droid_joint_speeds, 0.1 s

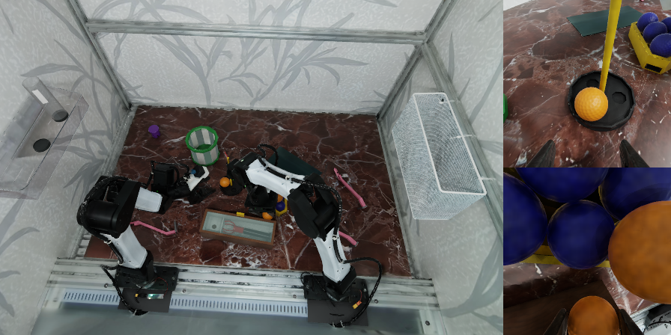R joints 47 122 94 -83 3 58, 223 -79 58, -21 -30 -93, -14 -93 34, 38. L joints -7 101 28 35 45 29, 331 139 45, 46 -77 -43, -86 -51 0, 54. Camera -139 -43 972, 51 3 -86, 6 -100 0

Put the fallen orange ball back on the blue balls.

[-0.17, -0.19, 0.03, 0.13, 0.05, -0.16, 0.64, 0.00, 0.00, 0.00, 0.00, 0.00, 0.00, 0.41]
